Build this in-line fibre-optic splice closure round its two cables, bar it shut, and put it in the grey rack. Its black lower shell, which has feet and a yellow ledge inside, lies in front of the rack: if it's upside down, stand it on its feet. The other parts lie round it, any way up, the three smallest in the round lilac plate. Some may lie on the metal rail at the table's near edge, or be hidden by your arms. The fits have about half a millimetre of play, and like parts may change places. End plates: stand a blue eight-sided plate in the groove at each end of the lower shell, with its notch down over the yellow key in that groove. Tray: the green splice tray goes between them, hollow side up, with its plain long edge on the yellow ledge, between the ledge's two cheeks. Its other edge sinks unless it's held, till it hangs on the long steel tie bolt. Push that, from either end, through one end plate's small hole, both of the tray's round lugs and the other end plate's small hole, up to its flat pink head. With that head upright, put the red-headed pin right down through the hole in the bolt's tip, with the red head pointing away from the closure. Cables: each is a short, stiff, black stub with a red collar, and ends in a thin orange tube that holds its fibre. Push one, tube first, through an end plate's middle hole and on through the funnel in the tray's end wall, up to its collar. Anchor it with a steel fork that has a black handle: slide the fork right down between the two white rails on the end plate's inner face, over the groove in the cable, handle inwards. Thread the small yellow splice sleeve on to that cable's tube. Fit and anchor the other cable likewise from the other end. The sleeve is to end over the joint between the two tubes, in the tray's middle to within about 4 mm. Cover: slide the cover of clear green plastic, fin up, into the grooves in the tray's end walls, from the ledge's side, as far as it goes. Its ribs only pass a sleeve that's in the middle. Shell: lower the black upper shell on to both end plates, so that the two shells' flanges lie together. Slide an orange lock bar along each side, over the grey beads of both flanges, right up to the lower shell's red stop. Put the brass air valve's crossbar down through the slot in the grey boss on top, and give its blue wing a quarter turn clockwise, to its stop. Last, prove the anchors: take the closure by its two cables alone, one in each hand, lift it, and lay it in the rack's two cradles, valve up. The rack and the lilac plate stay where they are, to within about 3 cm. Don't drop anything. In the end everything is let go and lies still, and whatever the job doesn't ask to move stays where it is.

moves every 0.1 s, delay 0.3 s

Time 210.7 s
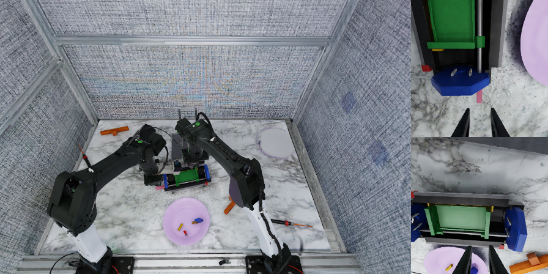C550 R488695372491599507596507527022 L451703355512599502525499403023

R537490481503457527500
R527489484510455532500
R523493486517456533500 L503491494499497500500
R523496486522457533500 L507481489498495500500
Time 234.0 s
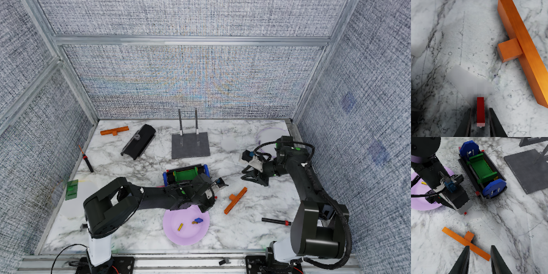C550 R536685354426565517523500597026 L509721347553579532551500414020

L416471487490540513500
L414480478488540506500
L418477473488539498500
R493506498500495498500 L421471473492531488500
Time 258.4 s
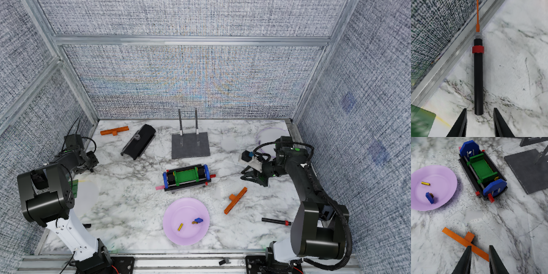C550 R536685354427566517523500597022 L361715384468585541578499563030

L500517499
L500519500
L499516501
L498513503
L498510503
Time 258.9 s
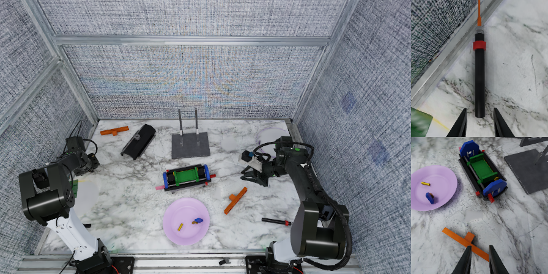C550 R536685354426566517523500597022 L361719383468586540578500563030

L498507503
L498504502
L498501502
L499500502
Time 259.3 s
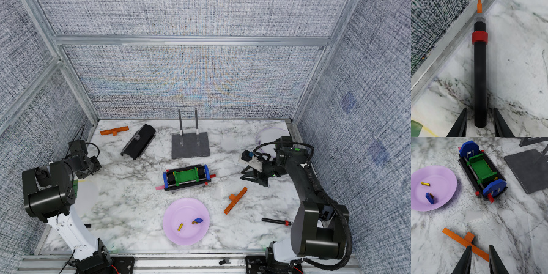C550 R536685354426565517524501597022 L361724383468586540578500563030

L499500501
hold
hold
hold
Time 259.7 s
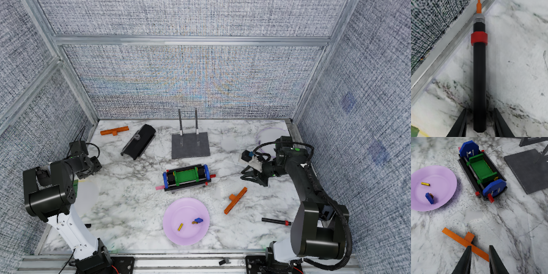C550 R536685354426565518524501597022 L361724383467585541578500563030

L499500500500500500470
L499500500500500500470
L499500500500500501488
L500500500500500500488
L500500500500500500488
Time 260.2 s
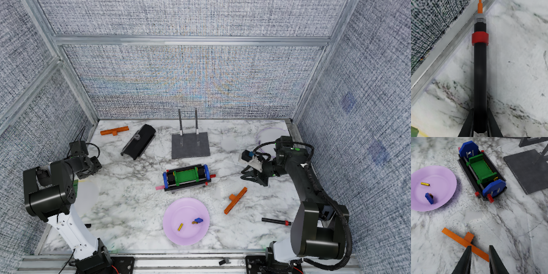C550 R536685354426565518524500597022 L361724383467585541578500563013

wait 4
L500489500
L500478499
L503458496497506501490
L507439492493512501490
L511426488489525501490
L516422484486536501490
L521439475483544499490
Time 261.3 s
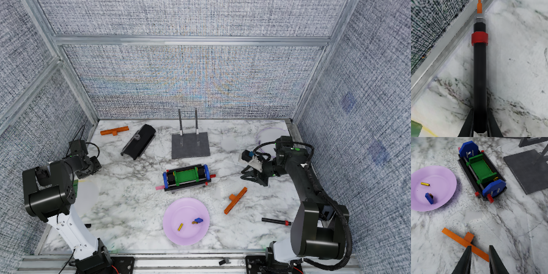C550 R536685354426565518524500597022 L361724383468587539578501563013

L527456467480549497490
L531471463480552495490
L533474464483554494490
L534477466487555492490
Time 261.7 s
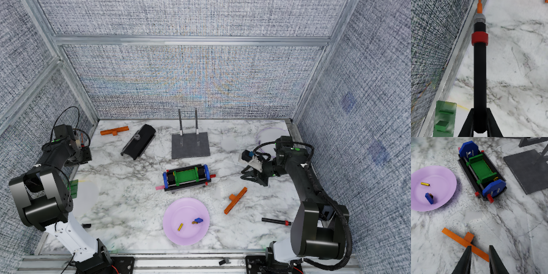C550 R536685354426565518524500597022 L362701381476590537593510536013

L534479467491556490490
L535484467495556488490
L536489467498556487490
L539495467502556485490
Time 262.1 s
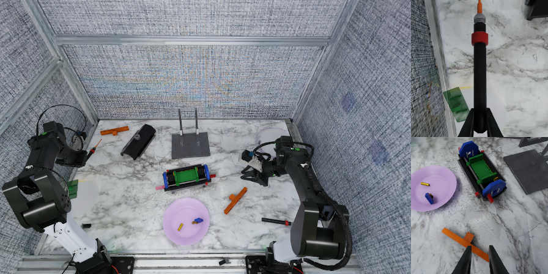C550 R536685354426565518524500597022 L367696372496596526599508488013

L541497468506556484490
L545506467510555482490
L548512464513553481490
L551520467515546482490
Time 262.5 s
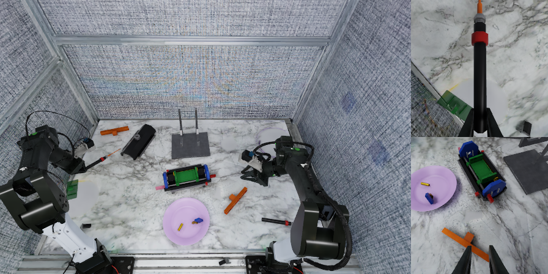C550 R536685354426565518524500597022 L373695363516597520581498442013

L552522472516539484490
L546521484515529489490
L539521495514521493490
L535511505512513495490
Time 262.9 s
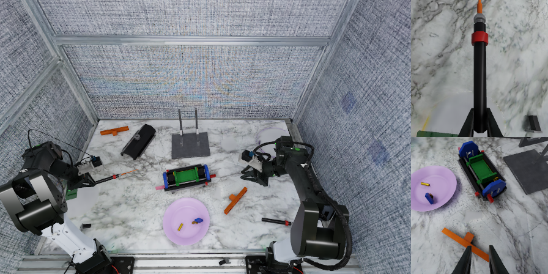C550 R536685354426565518524500597022 L382704353537592511549490414013

L534501510510508496490
L529492512509504496490
L526488510507501496490
L520487505505499495490
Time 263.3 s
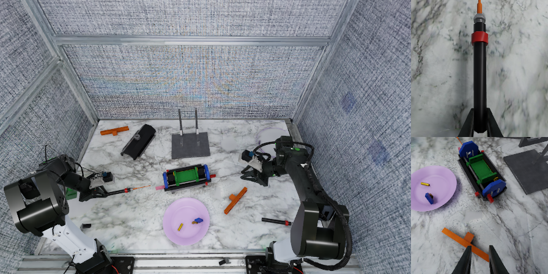C550 R536685354426565518524500597022 L394717347546589506526493404013

L516486502503499494490
L513486500502499494490
L513486499502500494490
L513486498502500494490
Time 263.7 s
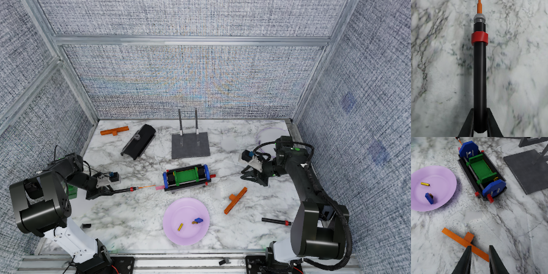C550 R536685354426565518524500597022 L398718350544589509524499403013

L513486498502500494490
L513486498502500494490
L514486498501500494490
L514486497501500494490
L514486497501500494490
L514486497502501494490
L514486497502501494490
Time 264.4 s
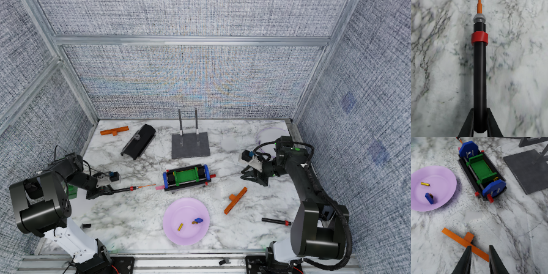C550 R536685354426565518524500597022 L398718350544589510524499403013

L514486497502501494490
L514486497502501494490
L514486498502501494490
L514486497502501494490
L514485497502501494490
L514485497502501494490
L514485497502501494490
L514486497501501494490
L514486497501501494490
L513488497501501494490
L511489496500501494490
L511490496500500495490
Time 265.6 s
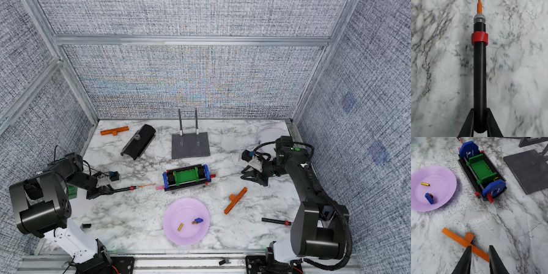C550 R536685354426565518524500597022 L398717351544589511525500403013

L510490495499500495490
L510490496500500495490
L510491496500501495490
L510491496500501495490
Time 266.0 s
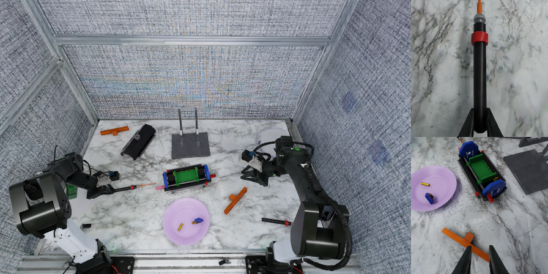C550 R536685354426565518524500597022 L399717351545588512524501403013

L510491496499501495490
L510491495499500495490
L510491496499500495490
L510491496500500495490
L510491496500501495490
L510491496500501495490
L510491496499501496490
L510491496499500496490
L509491496499500496490
L509491495500500496490
L509491495500501496490
L509491496500501496490
L509491496499501496490
L509491496499500496490
L509491496499500496490
L509491496499501496490
L509491496500501496490
L509491496500501496490
L509491496499501496490
L509491496499500496490
L509491496499500496490
L513491497500501495490
L517491498500501495490
L521491498500501495490
L522491499500500495490
L520491500501499495490
L518491501501499495490
L514492501501499496490
L511492500501499496490
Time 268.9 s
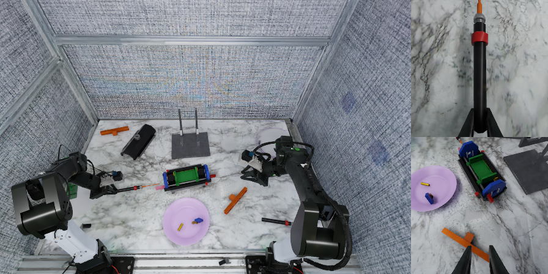C550 R536685354426565518524500597022 L402716351546588510523499403013

L509492499501499496490
L508491499501500496490
L508491499501500496490
L508491499501500496490
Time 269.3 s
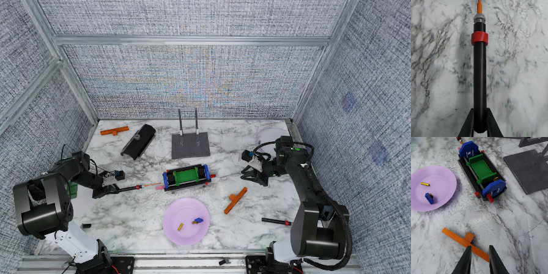C550 R536685354426565518524500597022 L405716351546588511524499403013

L508491499501500496490
L508491499501500496490
L508491499501500496490
L508492499501500496490
L506495498500500497490
L504498497
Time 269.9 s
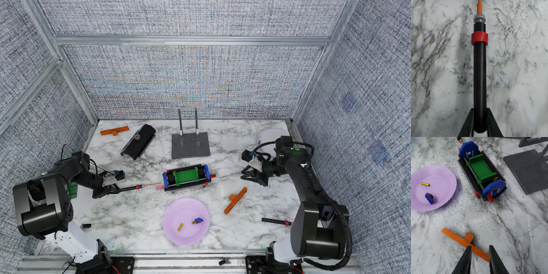C550 R536685354426565518524500597022 L405716351547588512524500403013

L503499497
L503499497
L502500497
L502500497
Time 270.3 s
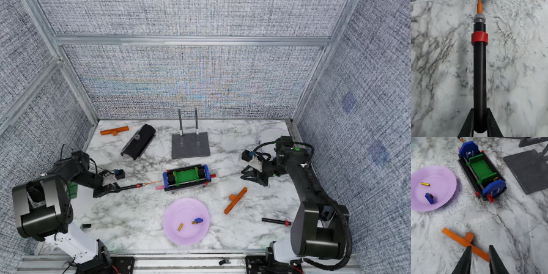C550 R536685354426565518524500597022 L406714352549586513524501403013

L502500497
L502500497
L502500497
L502500497
L501500497
L501500498
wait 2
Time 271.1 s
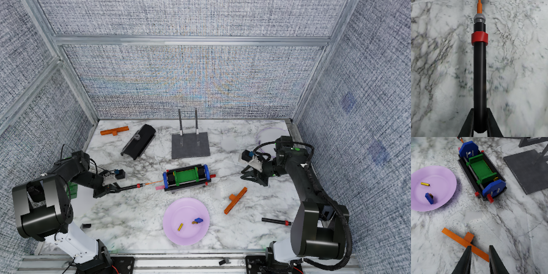C550 R536685354426565518524500597022 L407714351549586513524500403013

hold
hold
L502500499
hold
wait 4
